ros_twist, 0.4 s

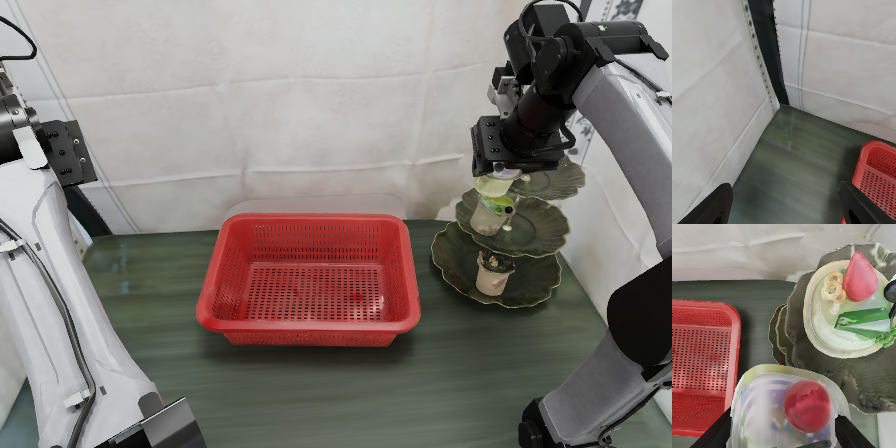R 320 -209 310, 50 2 -86, 4 -100 0, 59. L 209 381 387, 74 40 -54, 48 -88 0, 75. Camera -236 34 679, 76 -1 -65, -1 -100 0

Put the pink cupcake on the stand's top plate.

right_twist: {linear: {x: 0.005, y: -0.141, z: 0.024}, angular: {x: -0.01, y: -0.06, z: 0.32}}
right_gripper: {position: 0.018}
left_twist: {linear: {x: 0.000, y: 0.000, z: 0.000}, angular: {x: 0.00, y: 0.00, z: 0.00}}
left_gripper: {position: 0.076}
